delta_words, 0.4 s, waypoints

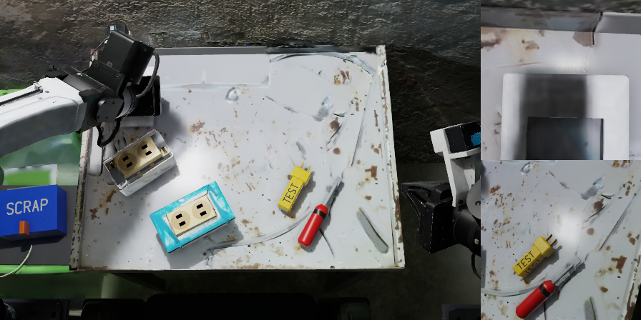R 200 663 174, -47 68 56, 88 33 33, 0. L -220 836 403, -2 88 48, 100 1 3, 70. Camera 1504, -3 95 31, 100 3 0

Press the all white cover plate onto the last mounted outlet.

R up 2 tipaway 0 L left 1 up 75 near 25 tipaway 1 cw 10 tipright 1 close 5
